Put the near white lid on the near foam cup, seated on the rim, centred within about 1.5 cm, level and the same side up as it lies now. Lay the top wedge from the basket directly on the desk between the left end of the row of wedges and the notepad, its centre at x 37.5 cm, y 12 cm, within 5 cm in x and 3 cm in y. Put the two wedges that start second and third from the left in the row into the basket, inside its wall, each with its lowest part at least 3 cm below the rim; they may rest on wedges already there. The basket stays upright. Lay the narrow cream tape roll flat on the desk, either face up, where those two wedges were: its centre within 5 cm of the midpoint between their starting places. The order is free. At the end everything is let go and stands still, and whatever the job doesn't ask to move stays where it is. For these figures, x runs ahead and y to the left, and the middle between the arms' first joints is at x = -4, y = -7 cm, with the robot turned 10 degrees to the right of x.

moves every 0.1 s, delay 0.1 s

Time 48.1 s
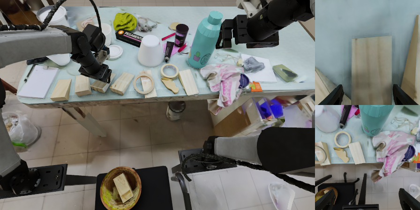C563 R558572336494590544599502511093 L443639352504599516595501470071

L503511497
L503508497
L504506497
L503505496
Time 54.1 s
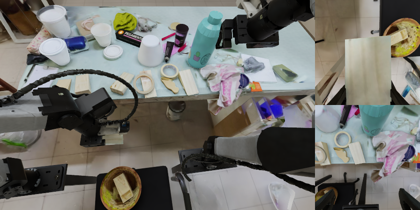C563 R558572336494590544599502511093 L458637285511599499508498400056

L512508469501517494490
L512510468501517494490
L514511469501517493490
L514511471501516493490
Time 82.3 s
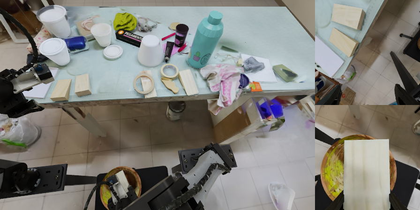C563 R472683239477588542587498550057 L409605307505595530560521423076

R494504495501497503490 L497493501503498501500
R494504495502497503490 L497493501503498501500
R494502496502497503490 L497493502503499501500
R495500496502498503490 L497493501503499501500
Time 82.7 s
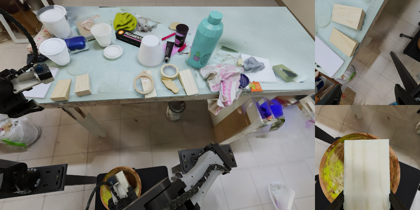C563 R472686239476587542586499551057 L409605307505595530560521423076

R495497496501498503490 L497493501503499501500
R495496496501498502490 L497493501503498501500
R495495496 L497493502503498501500
R496495497 L497493502503499501500
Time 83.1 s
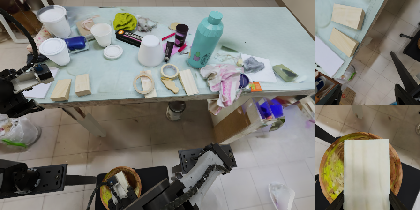C563 R472687238475587542585499552057 L409605307505595530560521423076

R497496497 L497493501503499501500
R496495497 L497493501503499501500
R497495497 L497493501503498501500
R497495497 L497493502503498501500
R496496497 L497493502503499501500
R496495497 L497493502503499501500
R497495497 L497493501503499501500
R497495497 L497493501503498501500
R497495497 L497493501503498501500
R497496497 L497493502503499501500
R497496497 L497493502503499501500
R497496497 L497493501503499501500
R496496498 L497493502503498501500
R496496498 L497493501503498501500
R497496498 L497493501503499501500
R498497498 L497493502503499501500
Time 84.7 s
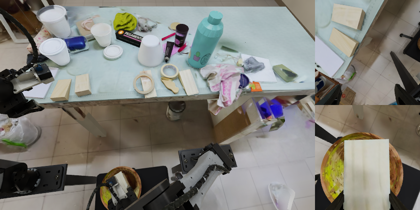C563 R471686238474587542585499553057 L409605307505595530560521423076

R499497499 L497493502503499501500
R499497499 L497493501503498501500
R499497499 L497493502503498501500
R499497499 L497493502503499501500
R494505500 L497493501503499501500
R490514500 L497493502503499501500
R489523501 L497493501503498501500
R491529502 L497493501503498501500
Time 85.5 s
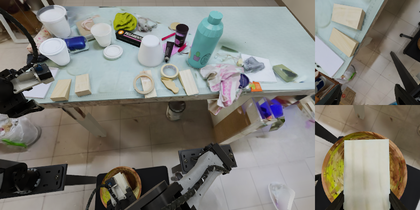C563 R470689237474587542584499554057 L409605307505595530560521423076

R494529502 L497493502503499501500
R494528502 L497493502503499501500
R494518501 L497493502503499501500
R494515501500501503490 L497493501503498501500
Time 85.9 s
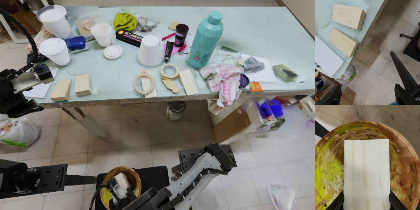C563 R470699237475587543584498554057 L409605307505595530560521423076

R494514501500501503490 L497493501503499501500
R494515501 L497493501503499501500
R496513501 L497493502503499501500
R497510502 L497493502503498501500
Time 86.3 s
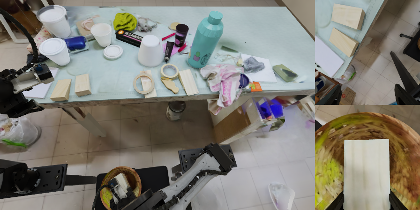C563 R469705237474587543584499554057 L409605307505595530560521423076

R496508501 L497493501503498501500
R496508501 L497493501503499501500
R497508502 L497493501503499501500
R498508502 L497493501503499501500
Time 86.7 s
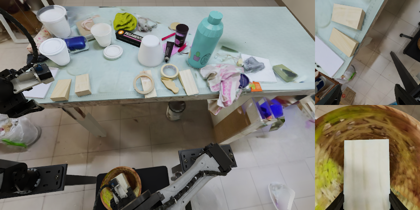C563 R469707237473587542584499554057 L409605307505595530560521423076

R498507502 L497493502503498501500
R497504502 L497493501503498501500
R497502502 L497493501503499501500
R498501502 L497493502503499501500
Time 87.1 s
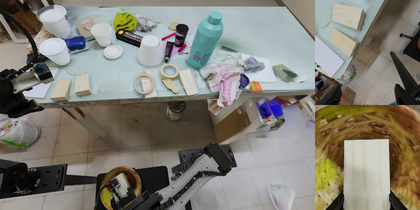C563 R469709237473586543584499554057 L409605307505595530560521423076

R498501502 L497493502503499501500
R499501502 L497493501503498501500
R499501502 L497493501503498501500
R499501502 L497493502503499501500
R499501502 L497493501503499501500
R499501502 L497493501503499501500
R499500502 L497493502503498501500
R499500502 L497493502503498501500
L497493501503499501500
L497493501503499501500
R500500502 L497493501503499501500
L497493501503498501500
L497493502503498501500
L497493501503499501500
L497493501503499501500
L497493501503499501500
L497493501503498501500
L497493502503498501500
L497493502503499501500
L497493501503499501500
L497493501503499501500
L497493501503498501500
R501500501500500500520 L497493501503498501500
R501500501500500500520 L497493501503499501500
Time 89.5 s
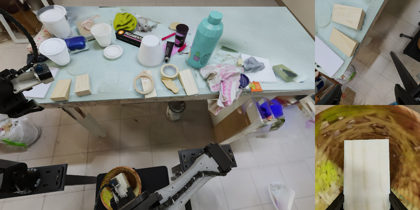C563 R468709237473586543584500554061 L409605307505595530560521423076

R501500500500500500514 L497493502503499501500
L497493501503499501500
L497493501503498501500
L497493502503498501500
R497490498 L497493501503499501500
R492480497 L497493502503499501500
R493459497 L497493502503499501500
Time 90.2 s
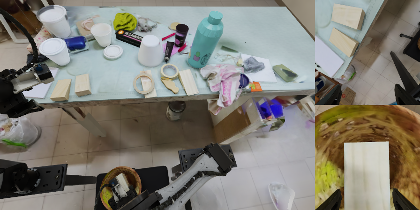C563 R468709238473586543584500554075 L409605307505595530560521423076

R492438496 L497493501503498501500
R492422496498501501500 L497493501503498501500
R494417497 L497493501503499501500
R503421507499502499500 L497493502503499501500
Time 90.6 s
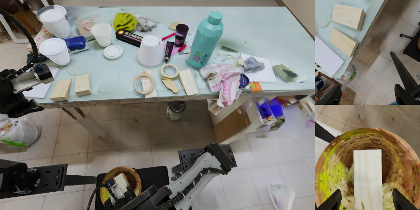C563 R466693237472586543585501553075 L409605307505595530560521423076

R512426517499503497500 L497493502503499501500
R516432528500504496500 L497493501503498501500
R517435535499504497500 L497493501503498501500
R517441542499503497500 L497493501503499501500
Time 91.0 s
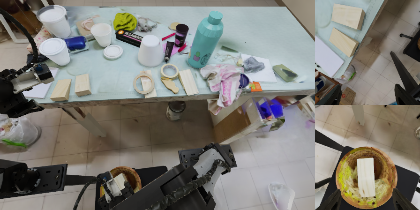C563 R468668245474586544588502548075 L409605307505595530560521423076

R517445546498502497500 L497493501503499501500
R517450548498500496500 L497493502503499501500
R517453549498499496500 L497493502503498501500
R518456548497498496500 L497493501503498501500
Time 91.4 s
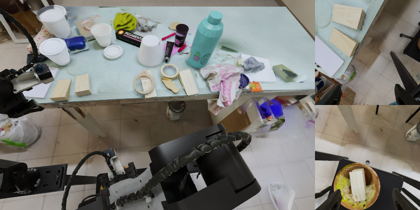C563 R472653260477586546591502542075 L409605307505595530560521423076

R519458548497498497500 L497493502503499501500
R518464542497497497500 L497493501503499501500
R516470535496496497500 L497493502503499501500
R514475529496495497500 L497493501503498501500
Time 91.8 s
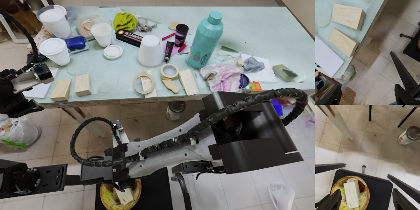C563 R477640279480586547593502537075 L409605307505595530560521423076

R510483517496494497500 L497493501503498501500
R510484517496495498500 L497493501503499501500
R510482520496495499500 L497493501503499501500
R511478527496496500500 L497493501503499501500
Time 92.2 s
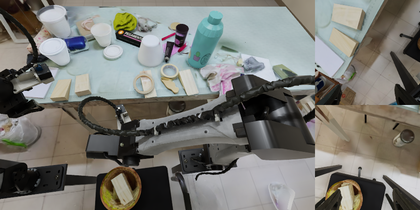C563 R481635289483587546593498537075 L409605307505595530560521423076

R508481520496496501500 L497493502503498501500
R507482519496495501500 L497493501503498501500
R507482521496495501500 L497493501503499501500
R507478526496496501500 L497493502503499501500
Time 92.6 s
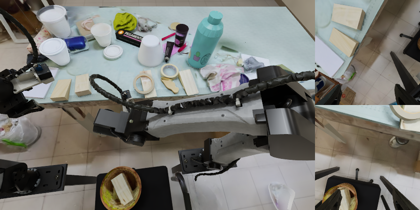C563 R485631298485588545594497535075 L409605307505595530560521423076

R503479521497496503500 L497493502503499501500
R500477521498495504500 L497493501503498501500
R500476524498495504500 L497493501503498501500
R501473530498495505500 L497493502503499501500
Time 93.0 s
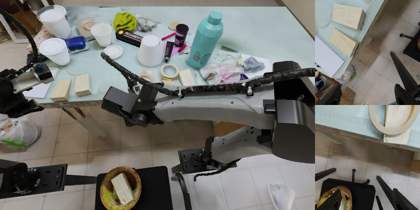C563 R490628308489589544594495533075 L409605307505595530560521423076

R498475524498496505500 L497493502503499501500
R498476523498495505500 L497493501503499501500
R499476525498494505500 L497493501503498501500
R501475532498495506500 L497493501503498501500
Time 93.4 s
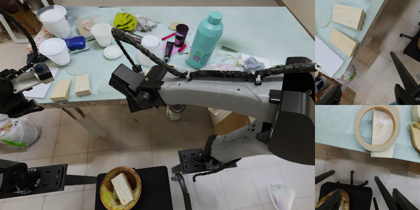C563 R493623318490590543595495531075 L409605307505595530560521423076

R500479525499495505500 L497493501503499501500
R498481524499494505500 L497493501503499501500
R499483526498494504500 L497493501503499501500
R501482533498495504500 L497493502503498501500
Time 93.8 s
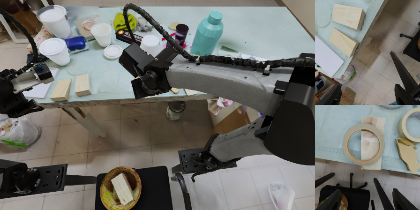C563 R497619328490590543596496529075 L409605307505595530560521423076

R499483527499496505500 L497493501503498501500
R498490523499495505500 L497493501503499501500
R497495521499495505500 L497493501503499501500
R496497522500495505500 L497493502503499501500
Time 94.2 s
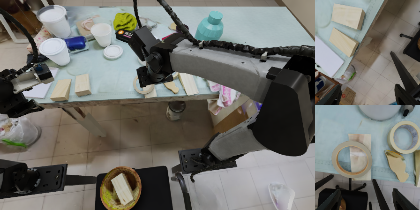C563 R502618338492591542596496527075 L409605307505595530560521423076

R495494523501496506500 L497493502503498501500
R490491521502495507500 L497493501503499501500
R486491517503495507500 L497493501503499501500
R485494512503495507500 L497493502503499501500
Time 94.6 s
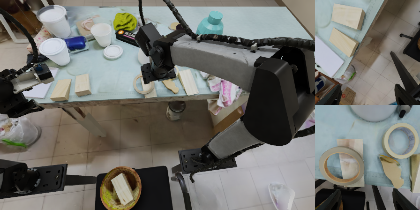C563 R505620344493592539596496526075 L409605307505595530560521423076

R485496509503496507500 L497493501503498501500
R486498508503496507500 L497493501503498501500
R488500507502497507500 L497493501503499501500
R489503506501497506500 L497493501503499501500
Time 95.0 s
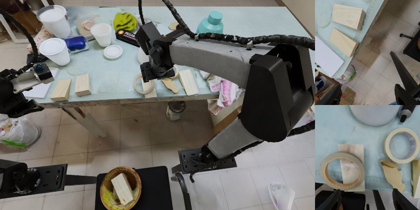C563 R504621345492591540596496527075 L409605307505595530560521423076

R490503504501497506500 L497493501503499501500
R489500503501497506500 L497493501503498501500
R489497503501496506500 L497493502503498501500
R489495503502496506500 L497493502503499501500
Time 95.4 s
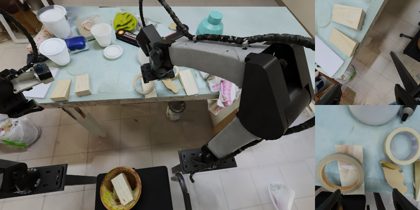C563 R504623346492591540596496526075 L409605307505595530560521423076

R489495503501496505500 L497493501503499501500
R489495502501497505500 L497493501503499501500
R489495502501497505500 L497493502503498501500
R489495502501497505500 L497493501503498501500
R489494502501497505500 L497493501503499501500
R489494502501497505500 L497493501503499501500
R489494502501497505500 L497493501503499501500
R489494502501497505500 L497493501503498501500
R489494502501497506500 L497493501503498501500
R490494502502497505500 L497493501503499501500
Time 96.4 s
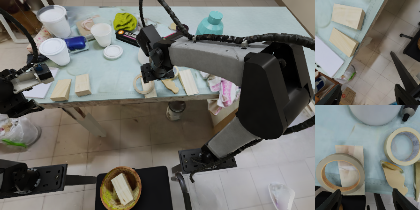C563 R504623346492591540596497527075 L409605307505595530560521423076

R491494503502497504500 L497493501503499501500
R493494502502498503500 L497493501503499501500
R494495502501498503500 L497493502503498501500
R494495502501498503500 L497493502503498501500
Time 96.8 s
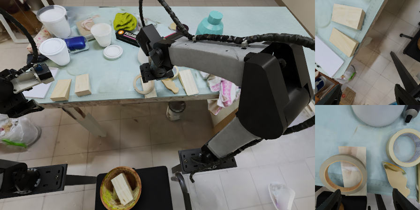C563 R503623346490591540596499528075 L409605307505595530560521423076

R495495502502498503500 L497493501503499501500
R494495502502498503500 L497493501503499501500
R495495502502498503500 L497493501503499501500
R495495501501498503500 L497493502503498501500
R495495501501498502500 L497493502503498501500
R495495501501498502500 L497493501503499501500
R496495501 L497493501503499501500
R496495501501498502500 L497493502503499501500
R495504503502498502460 L497493501503498501500
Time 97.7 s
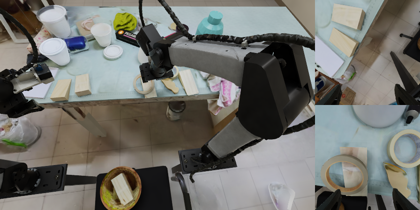C563 R502623346489591540596499528075 L409605307505595530560521423076

R495513506502498503460 L497493501503498501500
R495520506502498503480 L497493501503499501500
R496522505 L497493501503499501500
R495517506502499502500 L497493501503499501500
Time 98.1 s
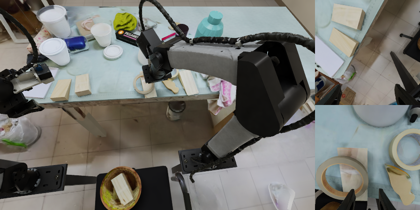C563 R503629347489591540596499529036 L409605307505595530560521423076

R494510507502499503500 L497493502503498501500
R494508506502499503500 L497493501503498501500
R496508503502499503500 L497493501503499501500
R497508502 L497493501503499501500
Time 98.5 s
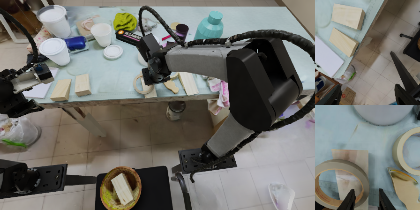C563 R502632348488590541596499529036 L409605307505595530560521423076

R497509501 L497493501503499501500
R497509502 L497493501503498501500
R497507502 L497493502503498501500
R497504502 L497493501503499501500
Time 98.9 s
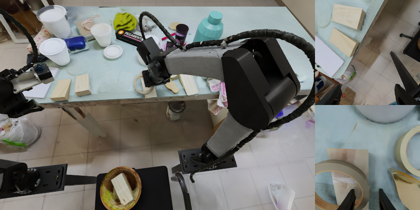C563 R502635348488590541596500529036 L409605307505595530560521423076

R497501502 L497493501503499501500
R498500501 L497493501503499501500
R498500500 L497493502503498501500
L497493502503498501500
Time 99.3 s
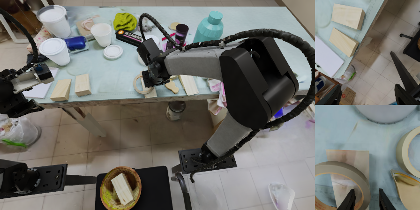C563 R501635348487590542596500529036 L409605307505595530560521423076

R498499500 L497493501503499501500
L497493501503499501500
L497493501503499501500
L497493501503498501500
L497493501503498501500
L497493501503499501500
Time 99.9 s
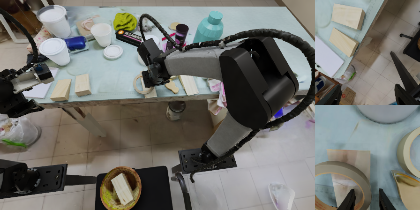C563 R501636348486590542596501529036 L409605307505595530560521423076

L497493501503499501500
L497493501503499501500
L497493501503498501500
L497493501503498501500
L497493502503499501500
L497493501503499501500
L497493501503499501500
L497493501503498501500
L497493502503498501500
L497493501503499501500
L497493501503499501500
L497493501503499501500
L497493501503498501500
L497493502503498501500
R500499500500500500495 L497493501503499501500
R500500500500500500495 L497493501503499501500
R500500500500500500490 L497493501503499501500
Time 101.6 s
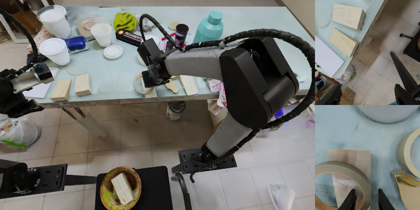C563 R501636348486590542596501530033 L409605307505595530560521423076

R500500500500500500490 L497493501503498501500
R500500500500500500490 L497493501503498501500
R500500500500500500490 L497493501503499501500
R500500500500500500490 L497493501503499501500
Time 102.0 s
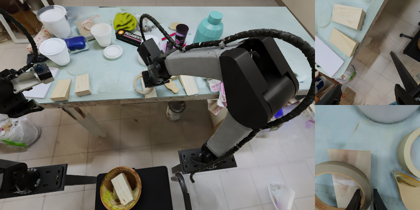C563 R501636348486590542596501530019 L409605307505595530560521423076

R500500500500500500492 L497493502503499501500
R500500500500500500494 L497493501503498501500
R500500500500500500494 L497493501503498501500
R500500500500500500495 L497493502503499501500
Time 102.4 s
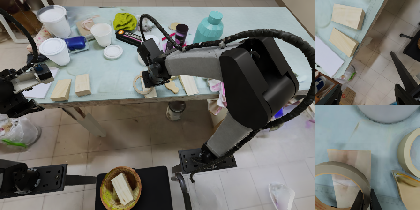C563 R501636348486590542596501530012 L409605307505595530560521423076

R500500500500500500505 L497493502503499501500
R499488502 L497493501503499501500
R498476503 L497493501503498501500
R492456503497500499500 L497493501503498501500
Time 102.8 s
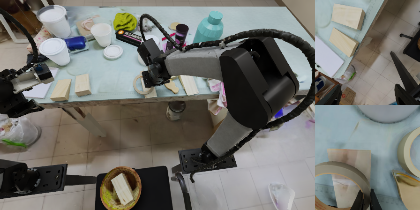C563 R501635348487590541596501530012 L409605307505595530560521423076

R486438505495500499500 L497493502503499501500
R474450504492500498500 L497493501503499501500
R468475499489500496500 L497493501503499501500
R463504492485500493500 L497493501503498501500
